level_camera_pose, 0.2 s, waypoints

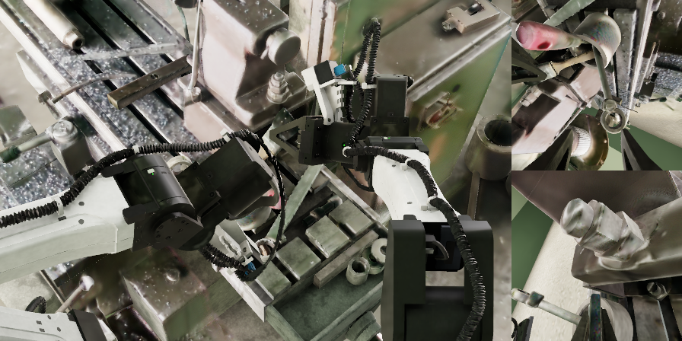R 36 754 608, -82 37 43, 57 61 55, 10. L -68 702 475, 1 70 71, -79 44 -42, 46. Camera 891, 0 81 58, 100 0 0
R509688402418537543557561555010 L483675369501570571421544458046

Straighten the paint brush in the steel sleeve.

R509690402419540544559557557000 L483676369501570571421544458046
